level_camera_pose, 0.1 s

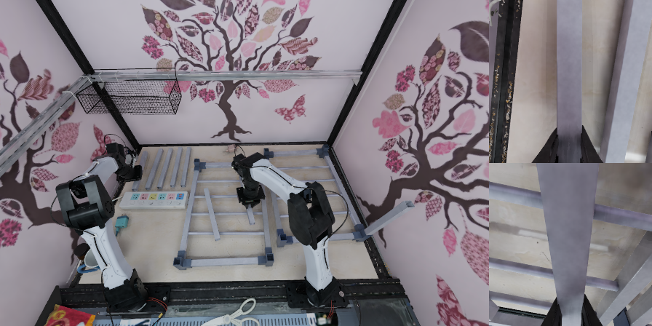R 13 710 359, -7 99 -14, 98 10 20, 20. L -541 758 540, -9 93 36, 99 3 17, 20. Camera 798, -1 77 64, 100 1 0
R503677340493599486598510520020 L365689385491593536599503517020

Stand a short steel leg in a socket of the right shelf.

R515660359470595510595529504000 L385666388489587548599504516000
